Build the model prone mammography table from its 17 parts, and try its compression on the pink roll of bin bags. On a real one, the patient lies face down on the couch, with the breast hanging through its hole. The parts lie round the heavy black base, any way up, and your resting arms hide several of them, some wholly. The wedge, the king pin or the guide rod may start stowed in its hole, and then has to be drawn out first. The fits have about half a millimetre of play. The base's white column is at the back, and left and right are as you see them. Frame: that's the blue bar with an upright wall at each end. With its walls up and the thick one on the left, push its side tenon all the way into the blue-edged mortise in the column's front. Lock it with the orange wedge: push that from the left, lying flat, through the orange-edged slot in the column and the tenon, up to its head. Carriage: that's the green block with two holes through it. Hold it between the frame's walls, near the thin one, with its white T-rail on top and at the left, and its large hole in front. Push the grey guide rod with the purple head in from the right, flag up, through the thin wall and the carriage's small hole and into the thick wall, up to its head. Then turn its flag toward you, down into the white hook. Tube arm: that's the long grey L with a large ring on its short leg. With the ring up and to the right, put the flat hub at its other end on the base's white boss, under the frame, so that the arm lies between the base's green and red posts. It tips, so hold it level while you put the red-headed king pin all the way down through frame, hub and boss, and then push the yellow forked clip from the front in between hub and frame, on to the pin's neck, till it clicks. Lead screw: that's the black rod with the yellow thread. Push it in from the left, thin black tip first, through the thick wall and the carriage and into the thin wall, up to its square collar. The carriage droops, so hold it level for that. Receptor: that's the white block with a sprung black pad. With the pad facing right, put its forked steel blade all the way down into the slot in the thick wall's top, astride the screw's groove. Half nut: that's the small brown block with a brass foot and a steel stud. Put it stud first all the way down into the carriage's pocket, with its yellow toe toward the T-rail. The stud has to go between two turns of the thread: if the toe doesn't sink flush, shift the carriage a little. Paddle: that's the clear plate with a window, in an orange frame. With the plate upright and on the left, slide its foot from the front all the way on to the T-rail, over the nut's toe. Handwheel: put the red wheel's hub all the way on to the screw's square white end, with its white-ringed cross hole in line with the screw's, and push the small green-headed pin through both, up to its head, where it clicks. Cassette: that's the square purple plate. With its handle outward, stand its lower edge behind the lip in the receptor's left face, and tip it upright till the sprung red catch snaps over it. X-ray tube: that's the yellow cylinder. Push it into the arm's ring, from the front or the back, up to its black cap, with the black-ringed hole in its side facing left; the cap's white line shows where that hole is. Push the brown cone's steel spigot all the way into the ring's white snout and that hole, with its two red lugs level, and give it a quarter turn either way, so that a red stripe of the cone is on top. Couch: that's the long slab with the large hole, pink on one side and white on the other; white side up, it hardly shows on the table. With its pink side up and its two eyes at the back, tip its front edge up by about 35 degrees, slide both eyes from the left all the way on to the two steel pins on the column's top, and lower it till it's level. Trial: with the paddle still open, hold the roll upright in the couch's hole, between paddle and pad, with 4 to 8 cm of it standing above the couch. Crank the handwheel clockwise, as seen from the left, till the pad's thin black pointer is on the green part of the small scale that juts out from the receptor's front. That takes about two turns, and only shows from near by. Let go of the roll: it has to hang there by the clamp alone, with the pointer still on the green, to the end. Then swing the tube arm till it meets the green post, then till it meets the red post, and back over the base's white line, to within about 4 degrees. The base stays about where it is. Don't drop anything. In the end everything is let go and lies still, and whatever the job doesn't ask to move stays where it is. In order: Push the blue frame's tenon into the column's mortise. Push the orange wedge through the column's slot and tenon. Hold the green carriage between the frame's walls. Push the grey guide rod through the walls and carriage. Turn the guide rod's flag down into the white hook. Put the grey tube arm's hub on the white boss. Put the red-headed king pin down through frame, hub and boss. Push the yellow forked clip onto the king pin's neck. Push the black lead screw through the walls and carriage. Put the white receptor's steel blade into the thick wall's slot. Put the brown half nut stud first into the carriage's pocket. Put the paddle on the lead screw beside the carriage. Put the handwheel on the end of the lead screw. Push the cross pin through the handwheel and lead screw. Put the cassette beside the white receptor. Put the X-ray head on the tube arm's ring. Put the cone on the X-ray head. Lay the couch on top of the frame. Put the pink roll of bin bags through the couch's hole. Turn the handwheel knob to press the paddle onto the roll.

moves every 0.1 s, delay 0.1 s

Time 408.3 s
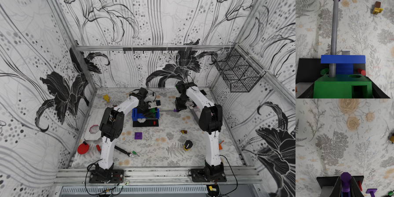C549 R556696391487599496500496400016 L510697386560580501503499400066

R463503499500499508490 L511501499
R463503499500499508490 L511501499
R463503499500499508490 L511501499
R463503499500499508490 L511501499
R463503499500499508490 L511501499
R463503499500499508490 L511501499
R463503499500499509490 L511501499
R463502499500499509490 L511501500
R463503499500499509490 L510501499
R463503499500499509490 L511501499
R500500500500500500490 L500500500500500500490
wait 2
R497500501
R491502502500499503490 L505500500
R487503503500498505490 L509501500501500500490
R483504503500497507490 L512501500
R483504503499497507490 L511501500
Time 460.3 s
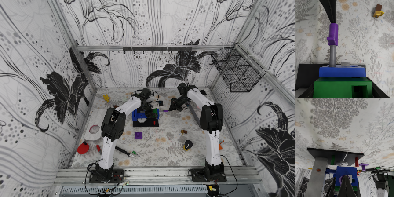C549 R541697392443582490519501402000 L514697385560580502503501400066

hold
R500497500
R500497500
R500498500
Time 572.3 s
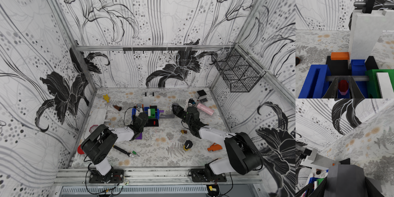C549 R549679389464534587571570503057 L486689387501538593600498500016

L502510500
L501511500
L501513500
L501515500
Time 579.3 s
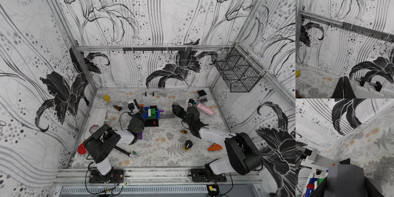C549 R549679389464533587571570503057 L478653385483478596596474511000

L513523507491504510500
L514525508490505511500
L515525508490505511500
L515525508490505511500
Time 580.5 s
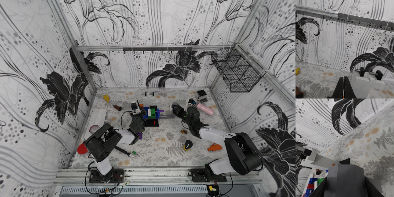C549 R549679389464533587571570502056 L481659386488484598598483509000

L498497500
L499497500
L499497499
L499497499
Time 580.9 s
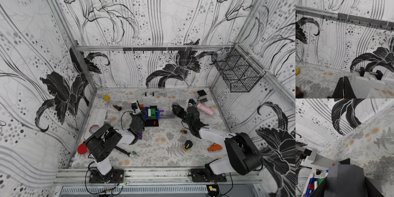C549 R549679389464533587571570502056 L481659386488484598598483509000

L499498500
L498498500
L508498507497502505500
R498499500 L518498513493505511500
L526501517488507516500
L528505518485509520500
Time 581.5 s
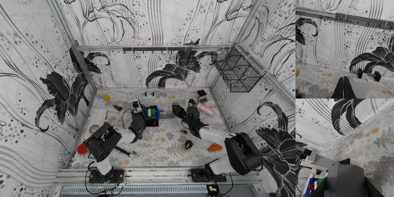C549 R549679389464533587571570502056 L483658388489484598598485509000

L525508515482509522500
L523508512482510522500
L519508508481510522500
L516508505481510521500
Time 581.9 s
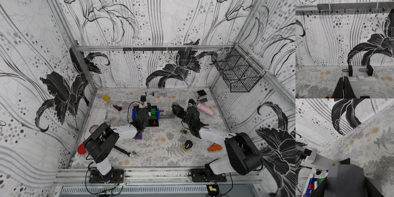C549 R549679389464534587571570502056 L492658394499499600600506501000

L512509502480510521500
L508509500480509521500
L504510498480509521500
L502511496480509520500
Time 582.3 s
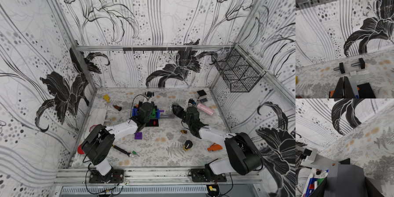C549 R549679389464534587571570502056 L498660396507517598597524489000

L499512494480509520500
L497512493480509520500
L495513491480510519500
L493514491480510519500
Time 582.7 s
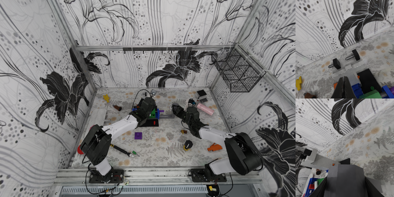C549 R549679389464534587571570502056 L500662396511536593589538475000

L492518490479510519500
L492520491479509519500
L492525491478510519500
L490531491477510520500
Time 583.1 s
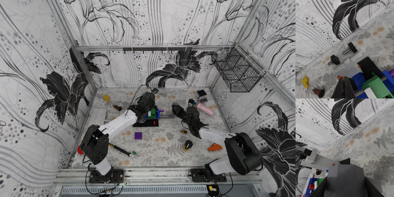C549 R549679389464534587571570502056 L499662395512552585579546460000

L488534490476510520500
L488533490476510519500
L488532490476511518500
L487532490476511517500
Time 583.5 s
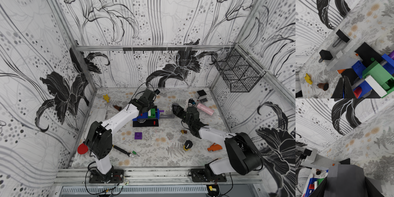C549 R549679389464534587571570502056 L497669394509569572566549444000

L485532488475511516500
L484531486475511515500
L483530483474512514500
L482529481474512513500
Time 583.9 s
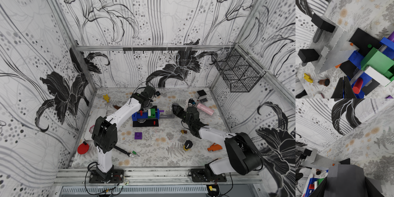C549 R549679389464534587571570502056 L495675394505581558555546430000

L481527478473511512500
L482526476473511510500
L485521478478508508500
L487520480483506506500
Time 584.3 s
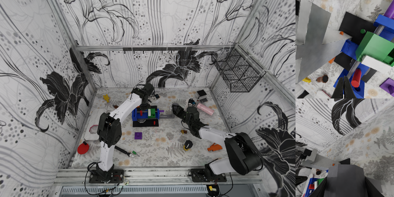C549 R549679389464534587571570502056 L491681391500593537541534415000

L489518482487504504500
L491517486489503503500
L491518488490502502500
L491520489490501503500
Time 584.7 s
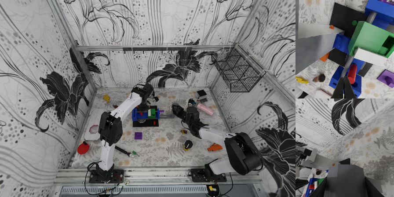C549 R549679389464534587571570502056 L489684388499596529535528411000

L491520489490501503500
L491521488490501503500
L491518489491500502500
L492515490492499502500
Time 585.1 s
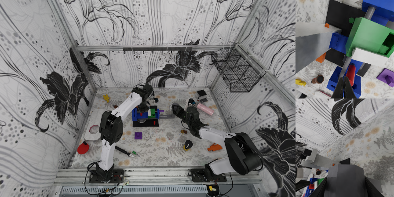C549 R549679389464534587571570502056 L489686388499596526534525409000

L492513490493499502500
L493513490493499502500
L493512490493499502500
L493512490493499502500
L494511492494499502500
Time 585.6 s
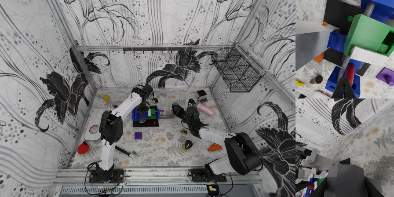C549 R549679389464534587571570502056 L489687387499597525534524409000

L495508494496499501500
L497506496
L498505496
hold
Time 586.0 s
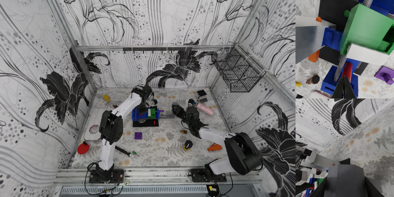C549 R549679389464534587571570502056 L487689386498598521534521408000

L501498501
L501497502
L502497502
L501497502
L501497502
L501497502
L501498501
L501498501
L501498501
L501488498
L501478496
L502469495
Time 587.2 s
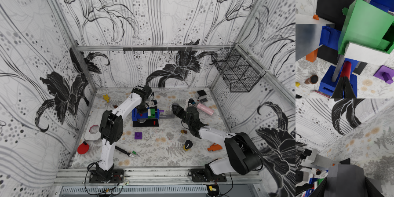C549 R549679389464533587571570502056 L487689385497598520534520408000

L502466493
L501477492
L499488492
L499497492
